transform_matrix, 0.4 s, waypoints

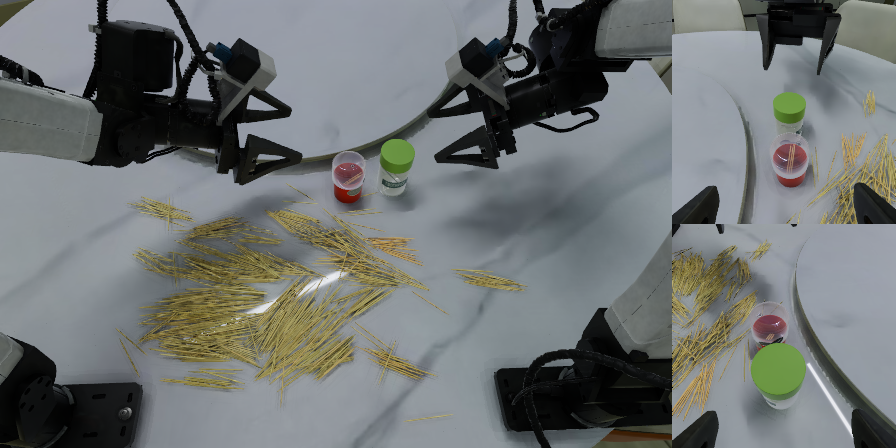R 334 -172 116, 3 86 -50, 100 -4 -1, 81. L 312 38 142, 15 -94 -32, -99 -17 2, 80. Camera -86 2 561, 53 -4 -85, -4 -100 3
right matrix: 0.030 0.999 0.027 0.334 0.502 -0.039 0.864 -0.172 0.864 -0.013 -0.503 0.116; gripper: 0.081
left matrix: 0.068 -0.986 0.152 0.312 -0.312 -0.166 -0.936 0.038 0.948 0.016 -0.319 0.142; gripper: 0.080

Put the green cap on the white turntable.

right matrix: 0.034 0.999 0.026 0.333 0.507 -0.040 0.861 -0.167 0.861 -0.016 -0.508 0.110; gripper: 0.080
